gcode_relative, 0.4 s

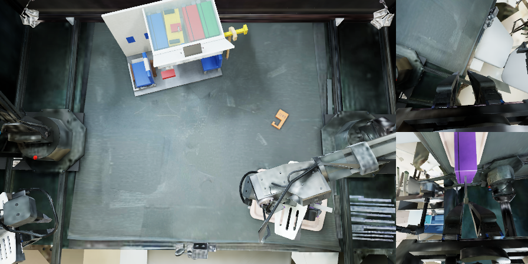R -169 -257 236, -18 -68 -71, 97 -25 0, 10. L -227 367 186, -5 -45 -89, -86 -44 27, 19. Camera -112 0 867, 17 1 -99, 1 -100 -1

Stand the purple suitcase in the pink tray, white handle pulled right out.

T1 G91 G1 X0.8 Y2.7 Z-2.3 A-2.7 B0.6 C0.3 S0.0
T2 G91 G1 X0.0 Y0.0 Z0.0 A0.0 B0.0 C0.0 S20.3
